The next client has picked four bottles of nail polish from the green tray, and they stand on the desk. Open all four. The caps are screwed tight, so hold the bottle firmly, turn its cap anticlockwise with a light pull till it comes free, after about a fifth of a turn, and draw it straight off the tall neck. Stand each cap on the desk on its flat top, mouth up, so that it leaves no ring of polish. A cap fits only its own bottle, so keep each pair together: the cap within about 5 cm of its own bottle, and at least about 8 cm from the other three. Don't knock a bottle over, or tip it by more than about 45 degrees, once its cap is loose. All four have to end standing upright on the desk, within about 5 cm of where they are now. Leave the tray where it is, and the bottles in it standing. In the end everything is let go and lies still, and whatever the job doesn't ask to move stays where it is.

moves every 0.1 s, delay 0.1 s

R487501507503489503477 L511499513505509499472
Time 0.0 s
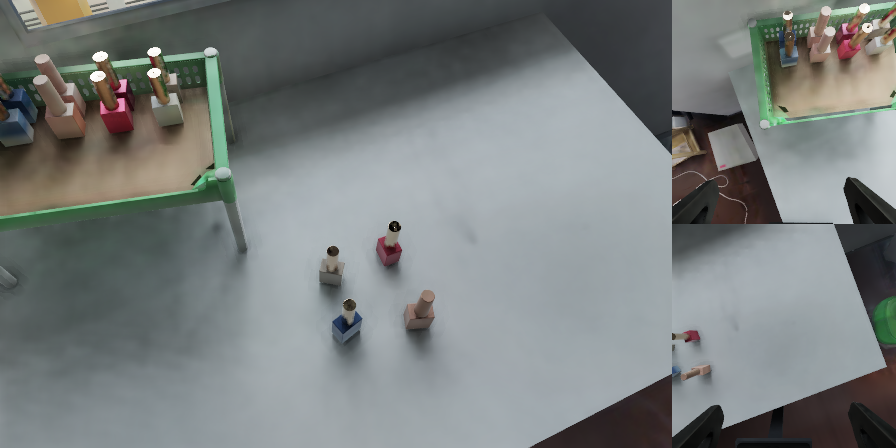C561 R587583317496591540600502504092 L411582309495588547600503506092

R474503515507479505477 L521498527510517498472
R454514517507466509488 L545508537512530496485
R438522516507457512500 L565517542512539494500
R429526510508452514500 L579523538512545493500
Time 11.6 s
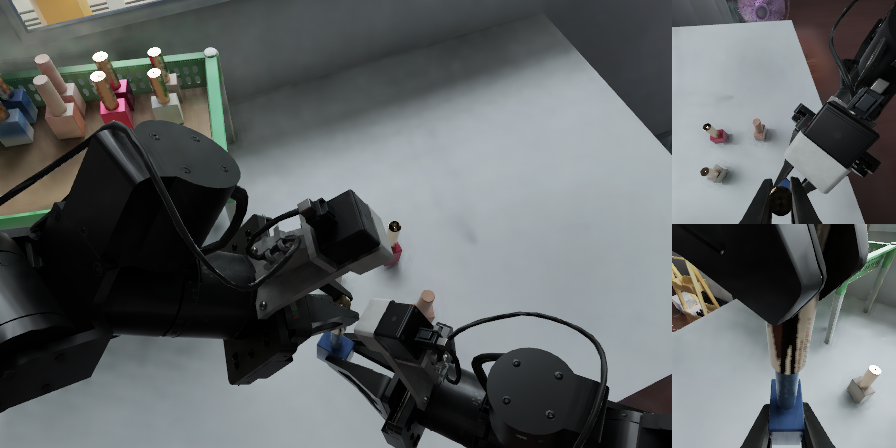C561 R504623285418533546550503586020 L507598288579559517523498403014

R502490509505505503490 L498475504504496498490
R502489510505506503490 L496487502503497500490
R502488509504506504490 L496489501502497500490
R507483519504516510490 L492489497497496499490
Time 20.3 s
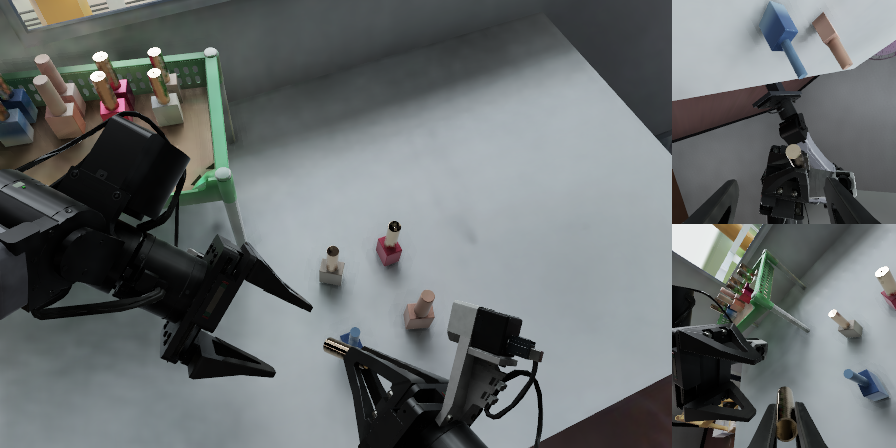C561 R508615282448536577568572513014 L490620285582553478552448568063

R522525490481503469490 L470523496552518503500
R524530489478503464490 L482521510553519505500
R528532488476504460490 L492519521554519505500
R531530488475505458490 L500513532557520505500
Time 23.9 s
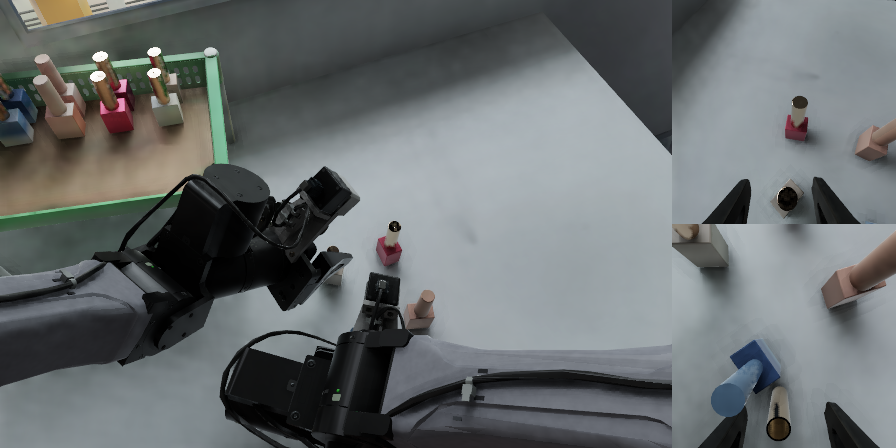C561 R512648286512591539598496478064 L505639322568556547555503417046

R498458480490490499508 L500512496
R496452474482479506500 L500503497
R501452468475470510500 L500502496
R514462464472464512500 L499504496
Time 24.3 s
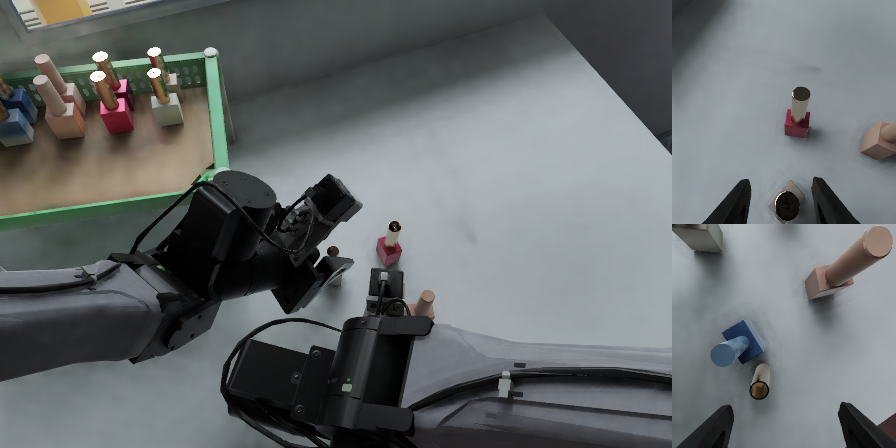C561 R514638280508596527600493493077 L505642322568557546555502416046

R522473464472461512500 L499504495
R523485473479470510500 L499504495
R515490483486480509500 L498505495
R503493490492488507500 L498505496
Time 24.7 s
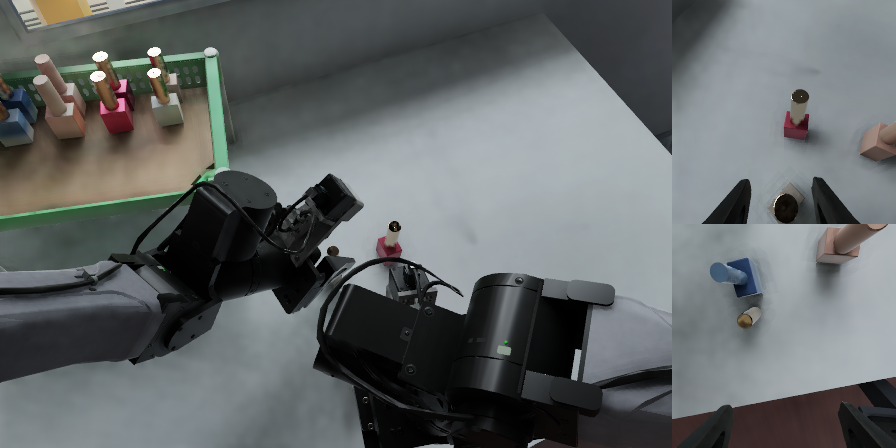C561 R523631274495600506598503520077 L506642322568556546554503416046

R497494493495493506500 L498505497
R494494494497495505500 L498503498
R494494496498497505500 L499502498
R495494497499498505500
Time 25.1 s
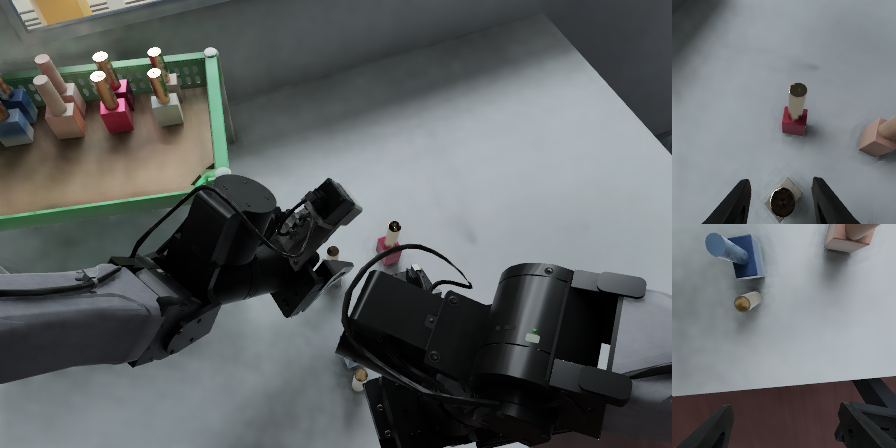C561 R524631273494600502597505526077 L505643321568557546554502416046

R494494498499499505500
R495494498500500505500
R496496499500500503500
R496497500
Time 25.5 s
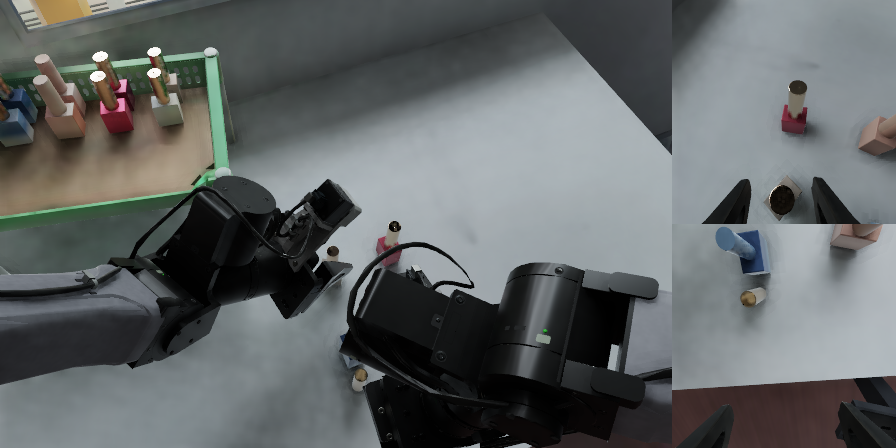C561 R524630272491600501596508526077 L505643321568557546555502416046

R497499501
R497499501
R497499501
R497499501
R497499501
R497499501
R497499501
R497499501
R497499502
R497499501
R497499501 L500499500500500500460
R498499501 L500499500500500500460
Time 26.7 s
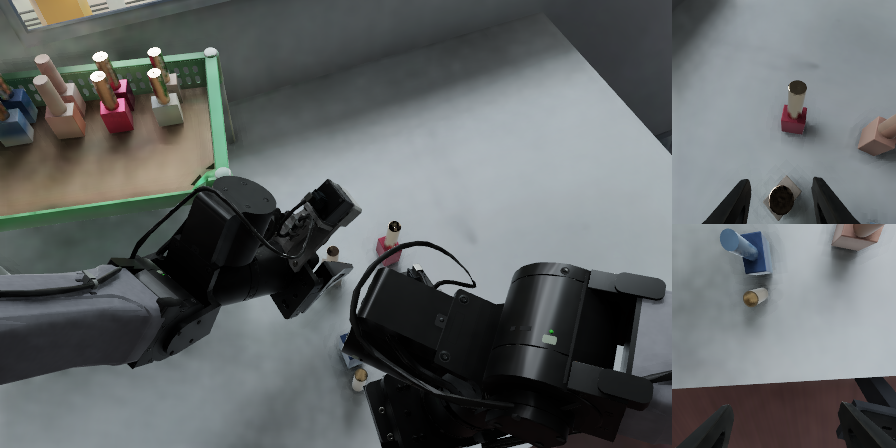C561 R523630272491600501596508526077 L505643321568557546555502416024

R498500501 L500499501500500500476
L500499501500500500487
L500499500500500500487
L500499501500500500487
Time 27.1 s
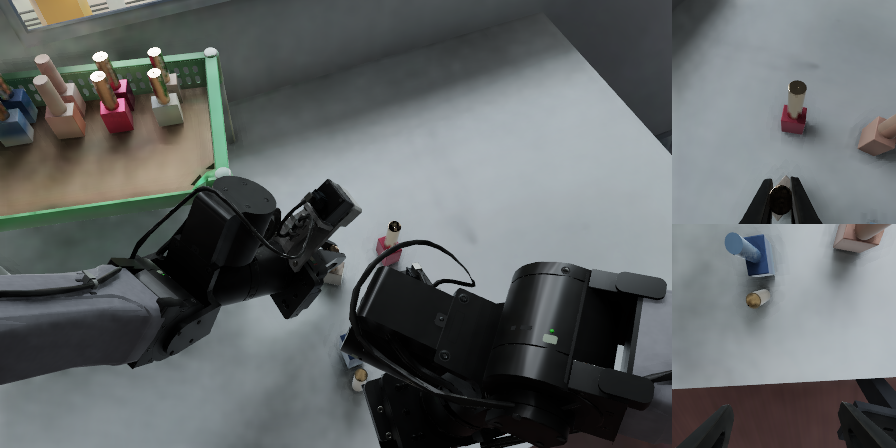C561 R523630272490600501596509526077 L505643321568557546555502416014

R491500495496488506500 L498502489496505503490
R483499489491475511500 L497504478492510506490
R477498491489465518500 L491487460491524505490
R475497495489460522500 L484470446491537505490
R474494500491458527500 L476453445494542501490
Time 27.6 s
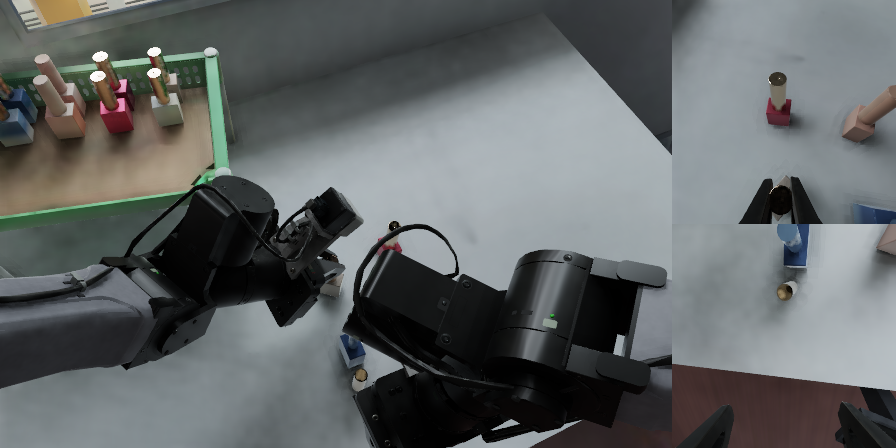C561 R519629271479597489586524546077 L504642313571563531541498409014

R473491502494457531500 L470439452497542497490
R473486504498458535500 L473441456499542495490
R474483506501459538500 L477448455499543495490
R476479508506462540500 L483461459497543496490
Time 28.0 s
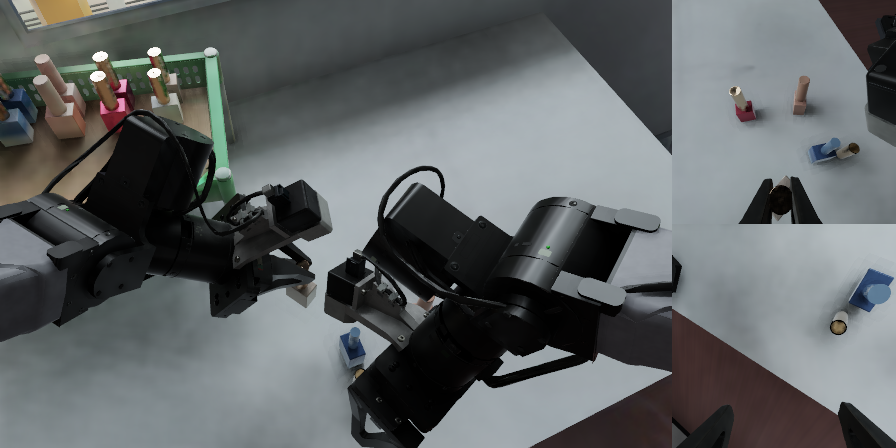C561 R513627275460587473555547569077 L496623306579561507507502400014

R477477510509464542500 L487468463494542497490
R480473512513466544500 L492477472492538497490
R483472514515468545500 L493480477491534497490
R487471516518471545500 L495482484492524496490
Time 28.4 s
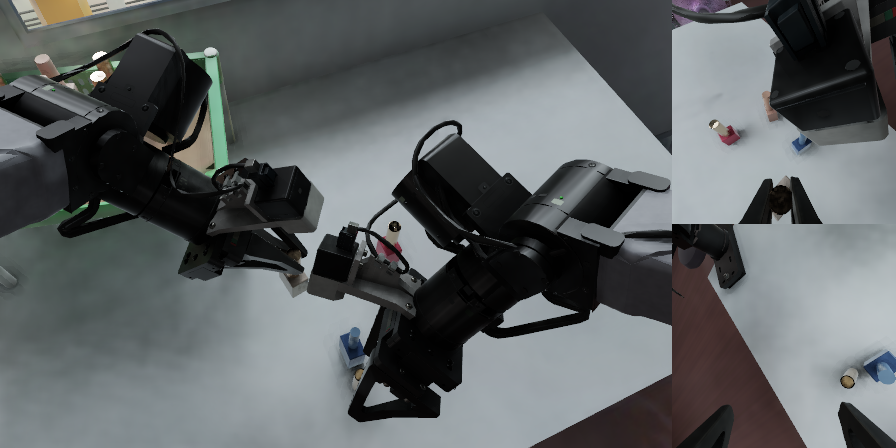C561 R509622281439571466515553584077 L495616305576562480470505405014

R489469516521474546500 L498482492493516496490
R493466517524477546500 L497485490492509496490
R496464517527479546500 L496488489492505497490
R499467521528483543500 L495490487491502497490
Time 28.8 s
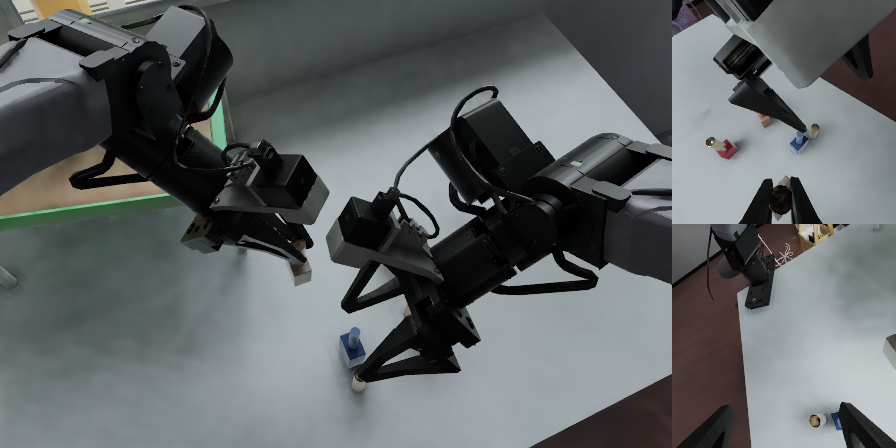C561 R508615289422551465480532593077 L496614306573562471458508409014

R501469524528487540500 L495491488491501497490
R494485533523492531500 L496491490491500497490
R486499540518495524500 L496491490490500497490
R477515541510498515500 L496492490491500498490
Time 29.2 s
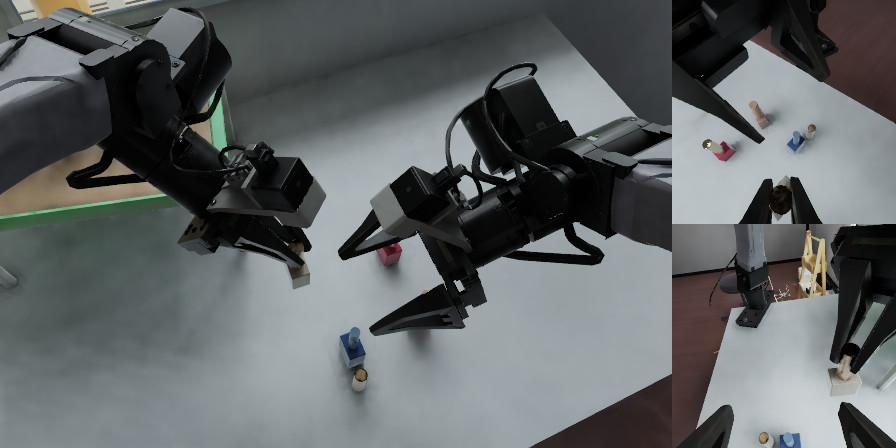C561 R508612299412535469468504595077 L496613305574560470458507410014

R473523539504500509500 L497494491492500499490
R469514522501500507500 L498497492494500500490
R466502507501500506500 L499499495496500501490
R470496489500497505500 L499500498
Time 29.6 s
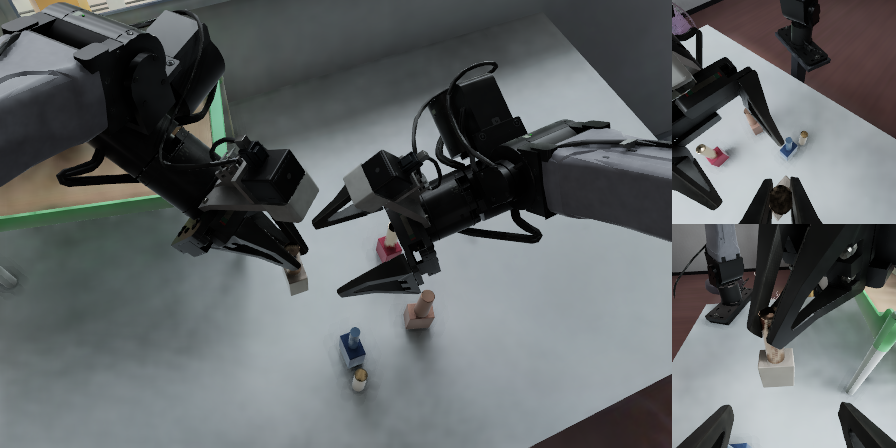C561 R501620309410533471469500595077 L495611303575557467457503410014

R477499479499495503500
R489505483497497501500
R497507488497499500500
R500506493
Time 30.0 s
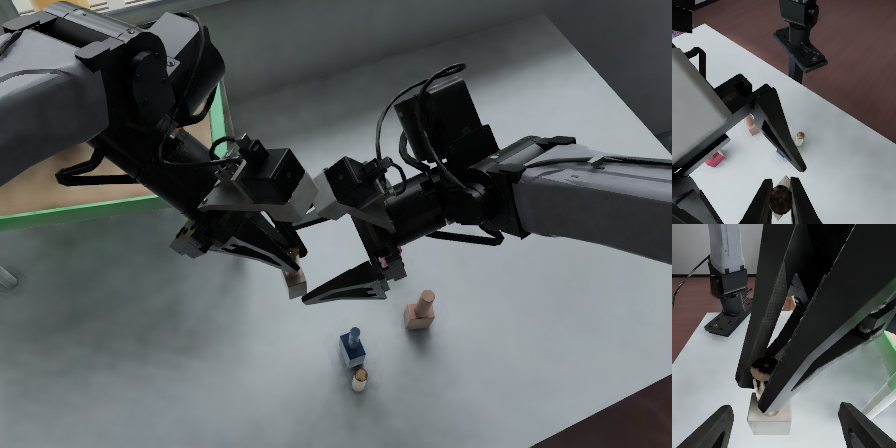C561 R494618306410529468466498594077 L495611302575557466457501409014

R501506493
R502505493
R502506492
R501504493
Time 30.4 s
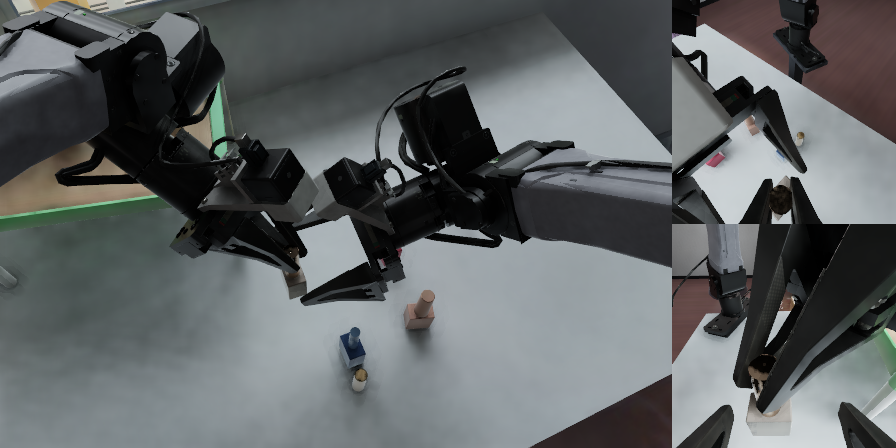C561 R494620306410529468466499594077 L495611302575557466457501409014

R500501495
R500499497
R501498499
R501498499
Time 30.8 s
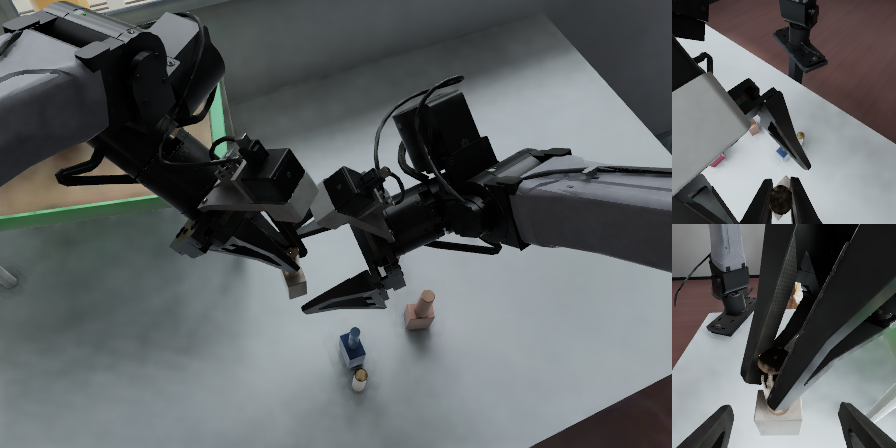C561 R494621304410529467466500594077 L495611302575557466457501410014

R500497499
R500498499
R500498500
R500498500
R500497500
R500497500
R500498500
R500497500500500500460
R500498500500500500460
R500498500500500500460
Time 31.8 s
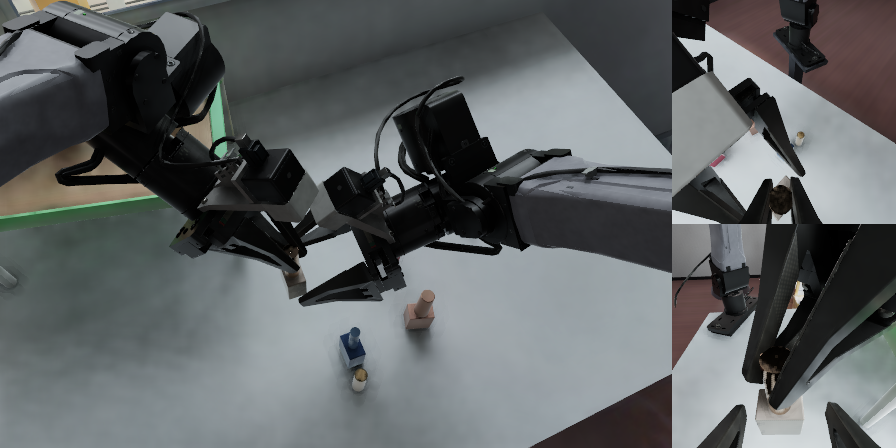C561 R494620304410529467466500594038 L495611302574557466457501410014

R500498500500500500461
R500498501500500500470
R500498500500500500471 L501500498
R500499500500500500471
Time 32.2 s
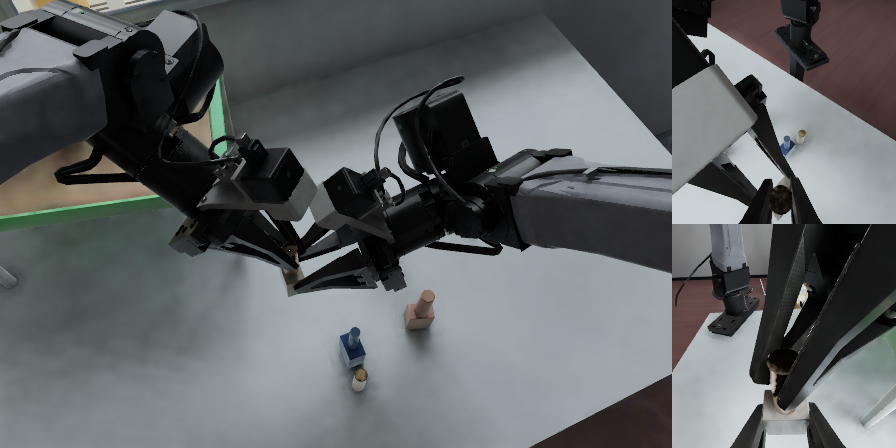C561 R494620304410530467466501594029 L495611303574558466458502409014

R495491516503515502490 L506498514500487499490
R491483531505531504490 L511497529502473498490
R495486529504542504490 L508495527502463498490
R498486524504547505490 L503491524503457499490
R501488520503550505490 L499490520502455500490
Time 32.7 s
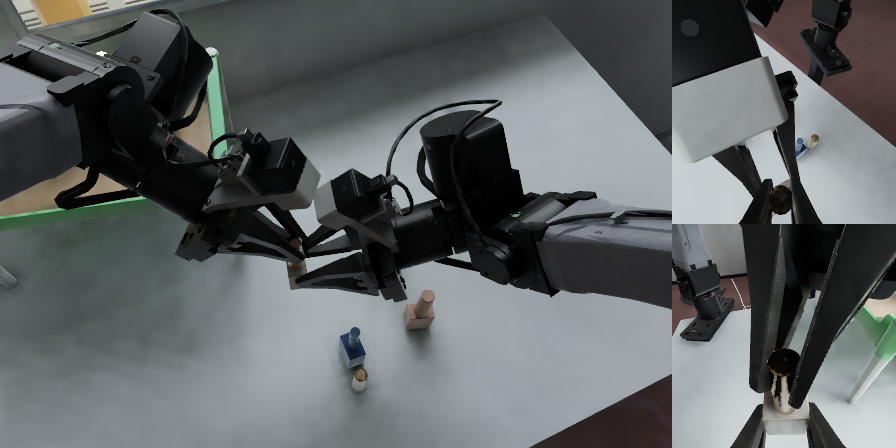C561 R495621305405532494495502600029 L495612305581556485482500402014

R506492522502552505490 L497491520502453501490
R505494517502547504490 L496493516502455500490
R505497510502542503490 L495495511502459500490
R503498505503529502490 L495499503500470502490
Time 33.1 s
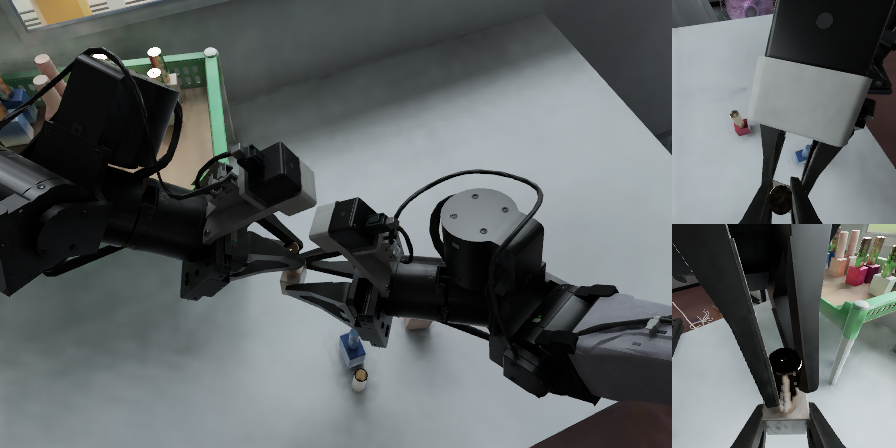C561 R494621302410532529532503595029 L495611304580558513517498401014

R501497503504518502490 L495502498498481503490
R501495507505511502490 L495489501499487503490
R501494508506508502490 L495476501500491503490
R502494508506506501490 L497460504503494501490
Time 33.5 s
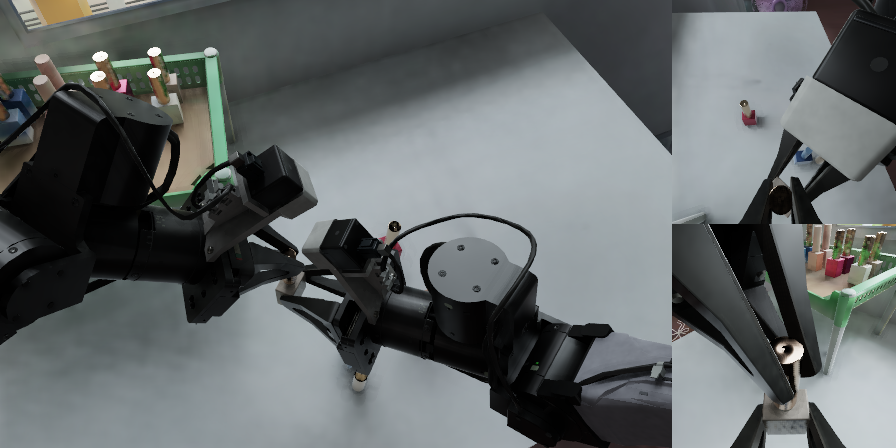C561 R493621301413532538542505591029 L494610303577560521529496404014

R503496508507505500490 L500447507506495498490
R503498507506504500490 L500457505506496498490
R502498505505503500490 L499471503505496498490
R501497505504503501490 L498481501504497499490
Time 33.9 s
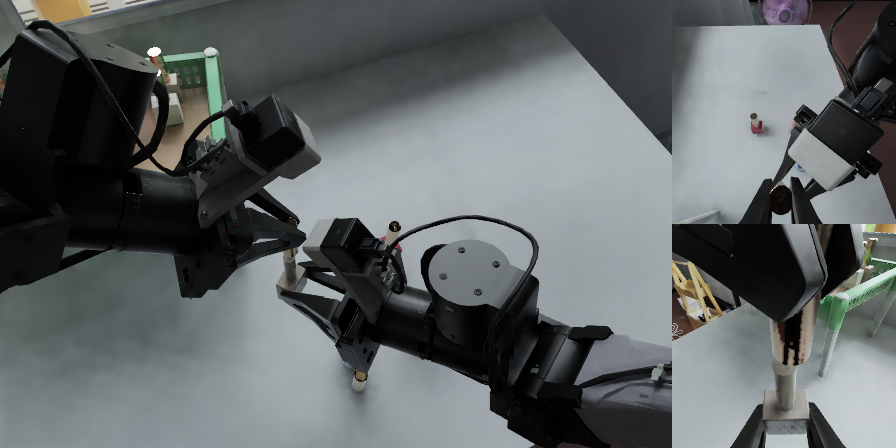C561 R494621301415532541544502590029 L495598305577559524531497405014

R501496506503503502490 L497483501504497500490
R509501515500513499490 L494482494500498499490
R518508524497523495490 L490484487495498498490
R520494526497534496490 L479480483484492494490
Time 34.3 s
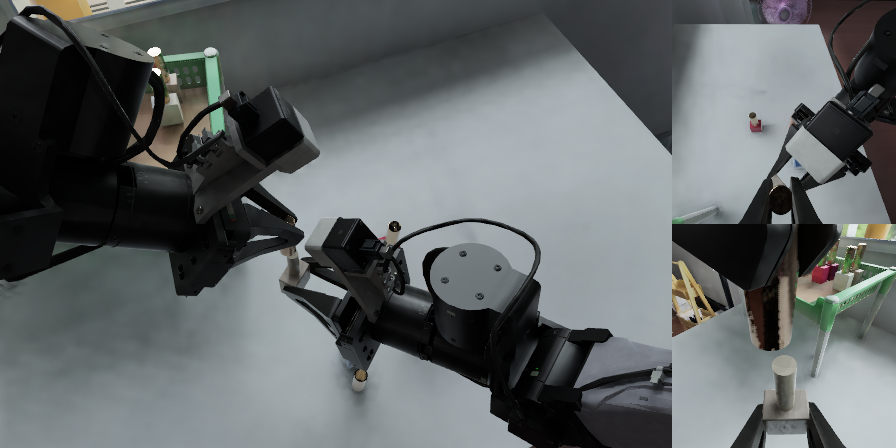C561 R495621304419531549552499586029 L494598303576561522531494405014

R520477526498542499490 L471471482475486490490
R515463525500547505490 L467461485469481486490
R513457528502551511490 L470458484466479484490
R518485527500553507490 L475460485466480482490
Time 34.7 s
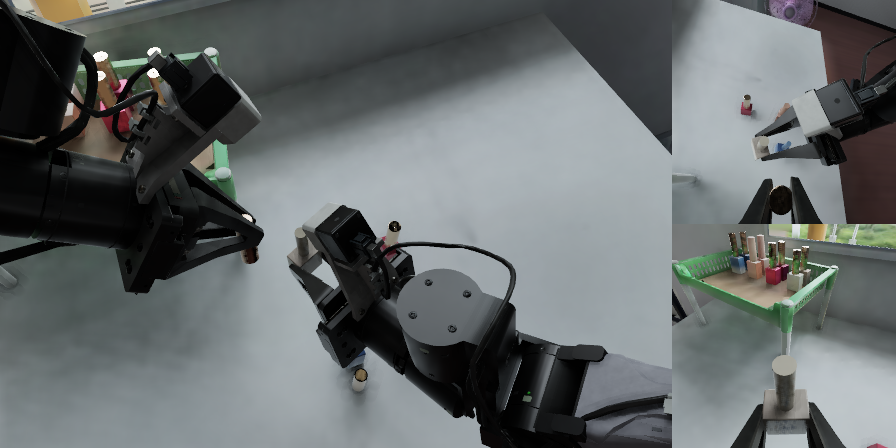C561 R496612307441529575578499562029 L484591301578560519546466418014

R522516523497554501490 L478462487468480480490
R522536520495552496490 L479480488468480479490
R522538516497550495490 L480496486467481479490
R518531515500545498490 L481516483465482479490
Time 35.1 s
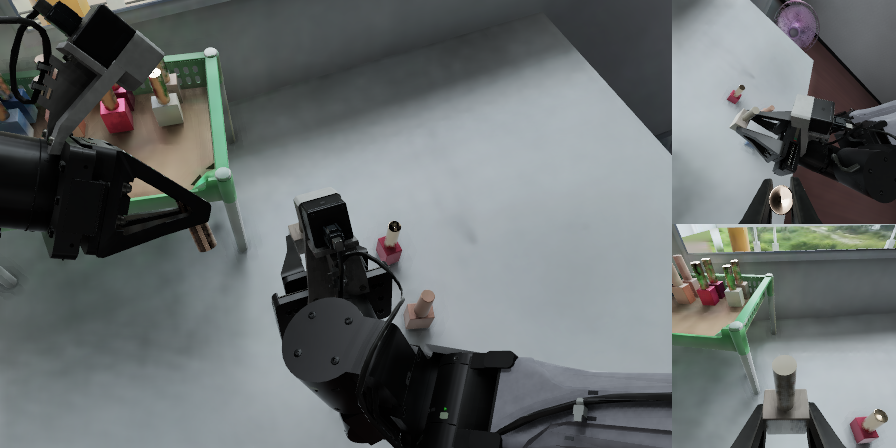C561 R496618312480531593598500521029 L476585300584552519553434446014

R516529512501540500490 L482528482463482479490
R518535509502534497490 L483530485470484483490
R521540506501530494490 L485525489479486486490
R522541504501526491490 L491511494491492491490
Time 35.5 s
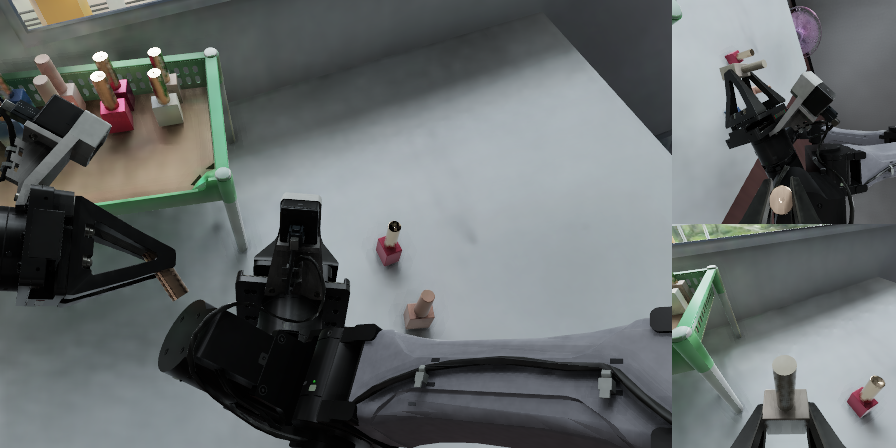C561 R493625316507532594599505491029 L470596295587547516549414485014

R522538503501523490490 L496503497498496494490
R514535506503519492490 L503494496502500494490
R506534509504515495490 L503495497504501496490
R508533508504510493490 L502496498505501497490
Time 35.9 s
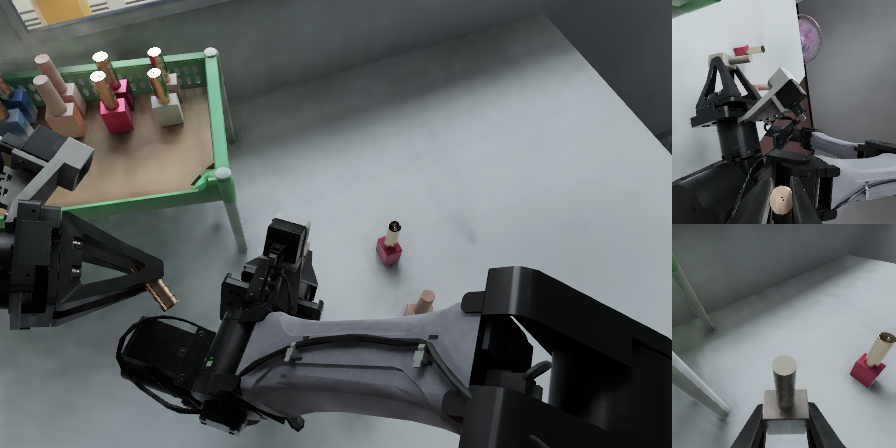C561 R490639318526534590595508470029 L467599295588545518546411496014

R512533505503507491490 L502496499505501498490
R516528503502504488490 L501497499505500498490
R515522503502503488490 L501497499504500498490
R514514503502502488490 L501498500503500499490
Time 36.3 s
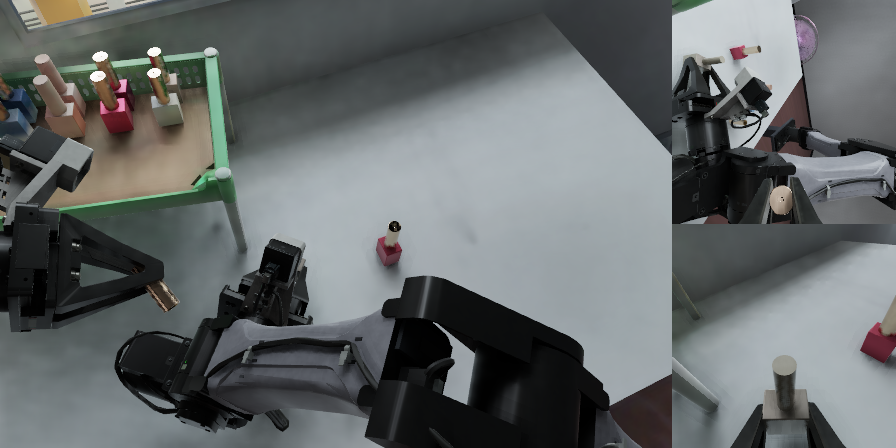C561 R490649318529534589594508466029 L468598294588543519544411494014

R514510504503502489490
R513507504503502489490
R513505504503502490490
R512504504503502490490
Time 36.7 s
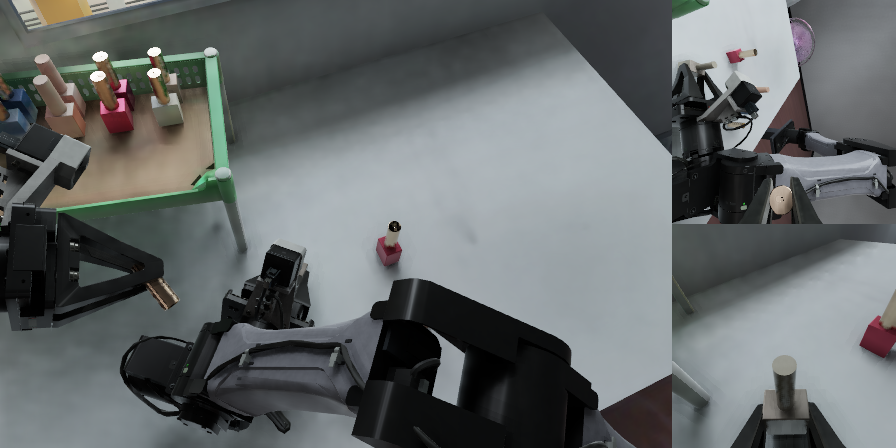C561 R491651318530534589594507466029 L468598295589542520544411492014

R512503504503502490490
R512503504503502490490
R512503504502502489490
R513502503501501489490
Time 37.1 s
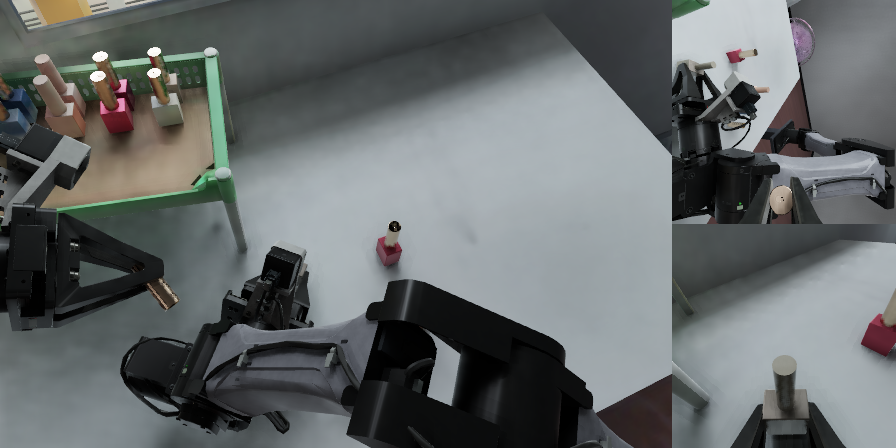C561 R491652319530532590594508466029 L468598295589542520544411492014

R512500502500501491490
R511500500499501492490
R508501499499500493490
R505501498499500495490
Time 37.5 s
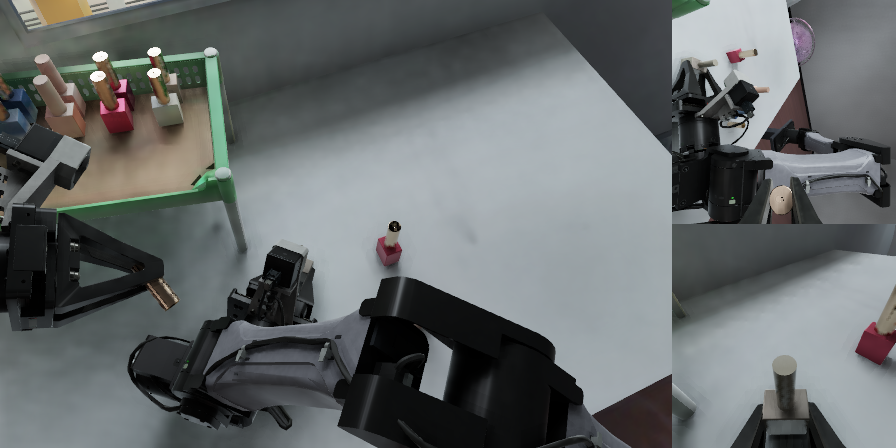C561 R493652320533529590593503465029 L468598295589542520544411492014

R502499499
hold
hold
hold
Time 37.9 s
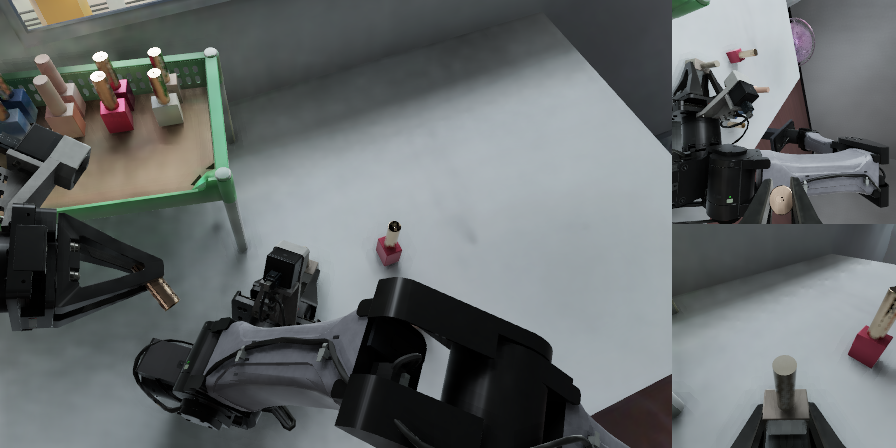C561 R494652319534529589594499465029 L468598295589542520544411492014

hold
R502499498499500500531
R505497496499501498531
R506484489498502497526
R506472482497502496500
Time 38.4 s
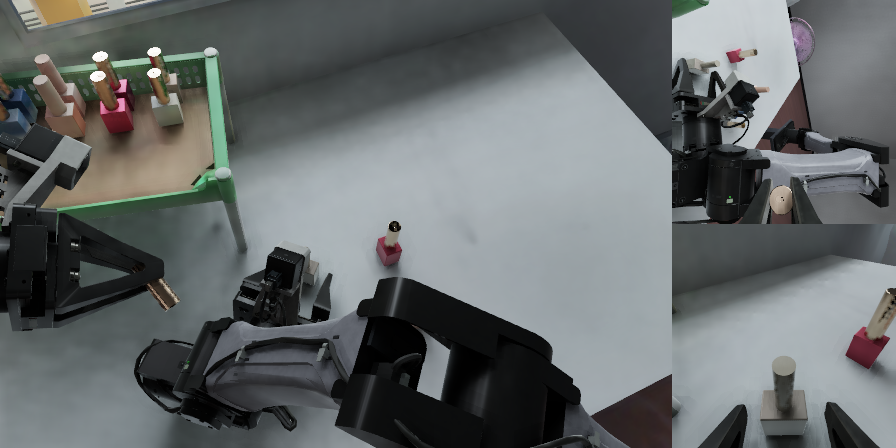C561 R495651319536528589593498464058 L468598294589542520544411492014

R487466476497500512500 L500500500497499499490
R469466468496497528500 L500498501494497498490
R466465459492493542500 L503497496482492493490
R469460454489490552500 L505496492472487488490
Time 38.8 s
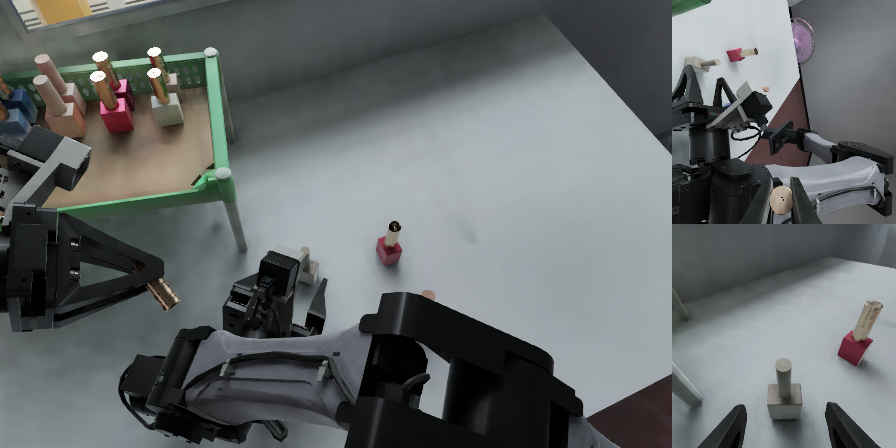C561 R490643312529533590594509466058 L468598294589542520543410499014

R479461452487486555500 L509496491469486484490
R479467452486482555500 L510493494469485481490
R479466451486478552500 L512500502467486480490
R477460449487474550500 L513507508465487480490
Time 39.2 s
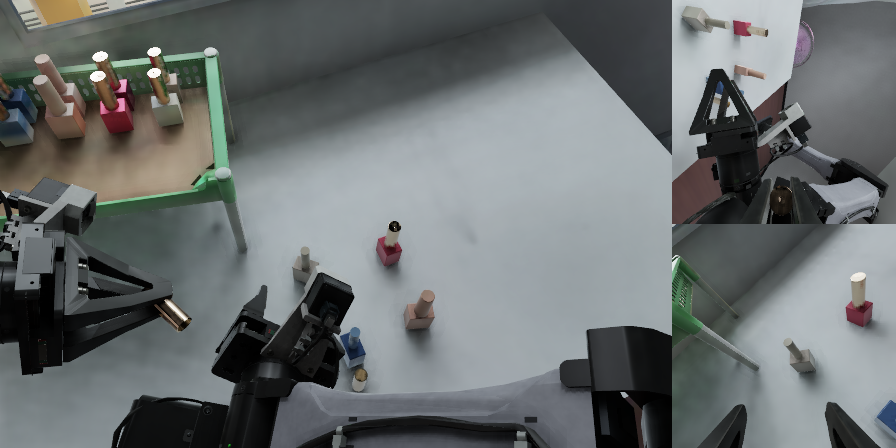C561 R491632299503546589586545474058 L470601290591537519530410531014

R477447450488472546500 L514510512462489481490
R478437450490470543500 L515509514462490481490
R468431465493474537500 L512510511468493485490
R461430478495479532500 L510514505474496489490
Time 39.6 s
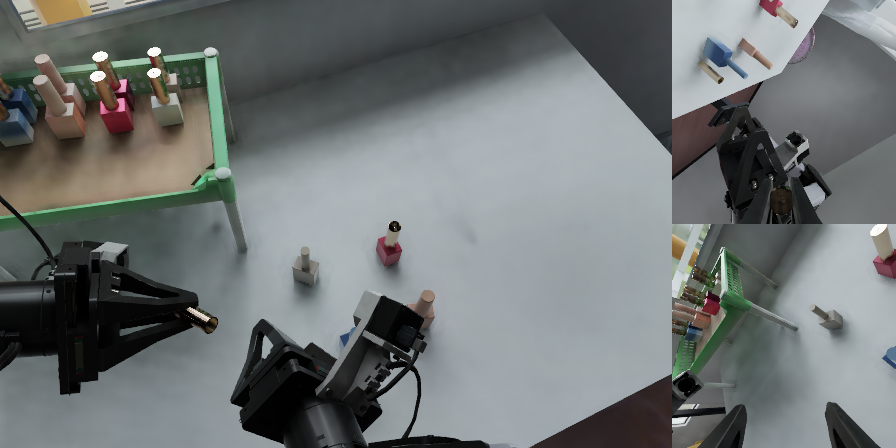C561 R491615285461546580564576487058 L475609290594529516509431571014

R458451494497484523500 L506506504485498493490
R459466504498487518500 L504499504494499495490
R467480510499491513500 L502494505499500497490
R472491513499494509500 L502495504
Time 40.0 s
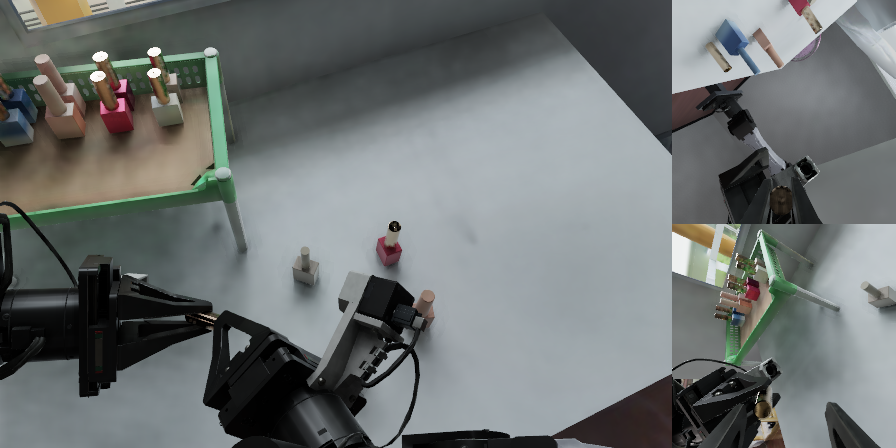C561 R484608287451542576555583490058 L476612291595526514504441581014

R477491505499494508500 L501496503
R479486499499493509500 L501496503
R481480495499493511500 L501496503
R482480495499493511500 L501496503
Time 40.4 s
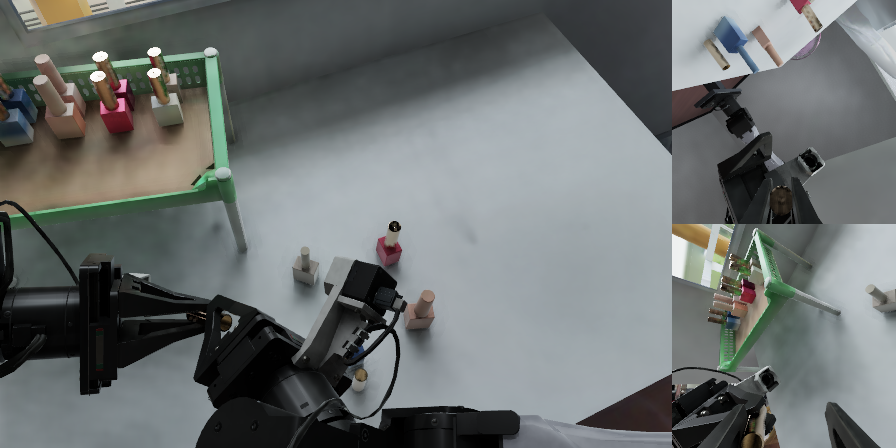C561 R483611289452544576557581489058 L476612291596526513504441581014

R483481495499493510500 L500497502
R483481495499493510500 L500497502
R485482496500494510500 L500498501
R489484497500496508500 L500498502
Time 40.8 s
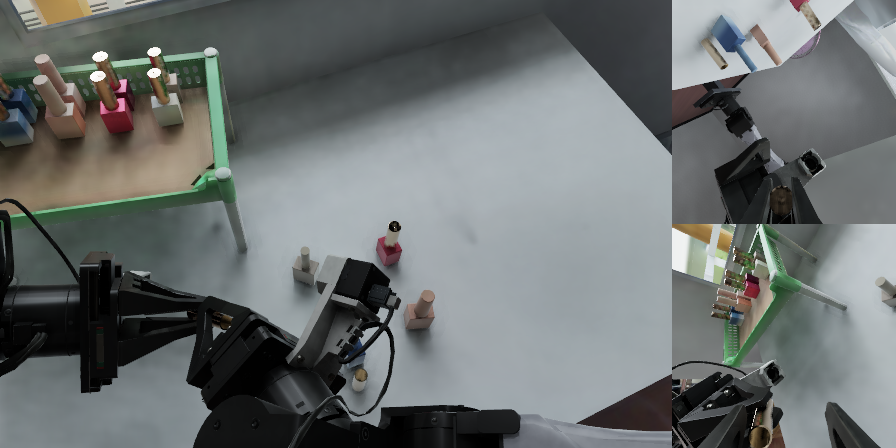C561 R480609289448543574555583491058 L476612291596525513504441581014

R493487499500498507500 L500498502
R497490500500499504500 L500498501
R499492500500500503500 L500497501
R501494500 L500497501
